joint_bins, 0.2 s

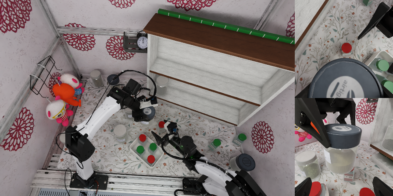R joints 39 67 16 45 -8 1, 262 -64 190, 68 72 -9, 73 -69 -1, 93. L joints -31 108 107 -64 29 45, 327 7 230, 6 -61 -79, -99 -11 1, 87. Camera -91 -3 982, 57 2 -82, 5 -100 1

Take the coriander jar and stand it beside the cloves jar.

128 127 129 125 128 128 254 128 128 128 129 128 128 202
